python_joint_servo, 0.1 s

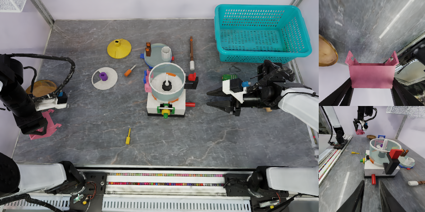R joints -1 86 42 -31 -73 -79, 262 -151 132, 12 95 -28, 99 -10 8, 30. L joints 24 85 65 -79 -12 76, 180 419 117, -22 13 -97, -80 -60 10, 71. Camera 5 -2 693, 38 3 -92, 1 -100 -3
right.servo_j([-0.020, 1.509, 0.742, -0.534, -1.275, -1.372])
right.gripper.move(0.030)
left.servo_j([0.423, 1.476, 1.133, -1.378, -0.204, 1.333])
left.gripper.move(0.071)

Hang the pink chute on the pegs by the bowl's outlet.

right.servo_j([-0.012, 1.517, 0.743, -0.541, -1.298, -1.379])
right.gripper.move(0.031)
left.servo_j([0.345, 1.523, 1.194, -1.406, -0.034, 1.375])
left.gripper.move(0.030)
